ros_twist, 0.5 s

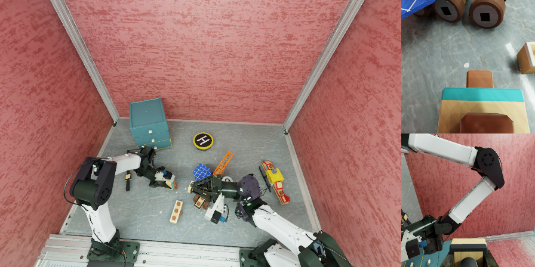R 177 -14 284, -2 100 9, 6 -9 99, 30. L 288 120 39, -14 -74 -66, -97 24 -6, 31. Camera -78 -48 896, 63 3 -77, 6 -100 1

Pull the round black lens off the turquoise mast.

right_twist: {linear: {x: 0.000, y: 0.000, z: 0.000}, angular: {x: 0.00, y: 0.00, z: 0.00}}
right_gripper: {position: 0.000}
left_twist: {linear: {x: -0.001, y: 0.000, z: 0.001}, angular: {x: 0.01, y: 0.00, z: 0.00}}
left_gripper: {position: 0.000}
